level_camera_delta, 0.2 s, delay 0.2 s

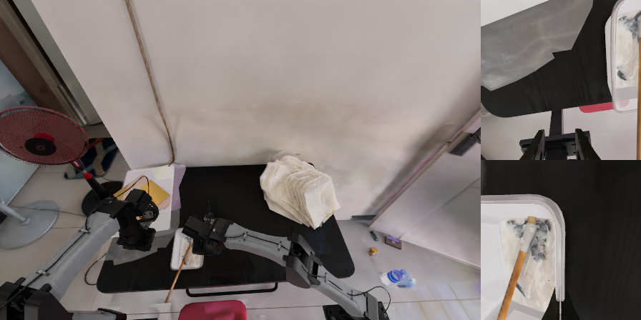R -142 834 312, -32 93 17, 95 31 6, 3. L -331 743 282, -1 100 -2, 99 0 -13, 30. Camera 894, 0 73 69, 100 -1 0

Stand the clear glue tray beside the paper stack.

R505518500502500495497 L500496500502498500499
